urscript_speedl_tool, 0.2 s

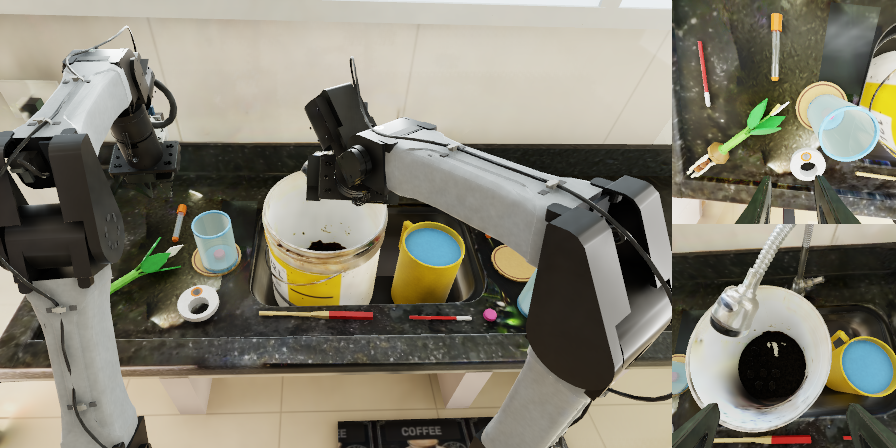R 42 443 529, 2 72 70, 100 0 -3, 92. L -296 496 559, -3 99 17, 99 0 15, 32. Camera 702, 3 71 70, 100 -4 0

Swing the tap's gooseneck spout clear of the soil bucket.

speedl(in_tool([0.010, -0.106, 0.066, -0.03, 0.18, 0.03]), a=5) # right
rq_move(0) # right
speedl(in_tool([-0.001, 0.002, 0.000, 0.00, 0.00, 0.00]), a=5) # left
rq_move(169) # left
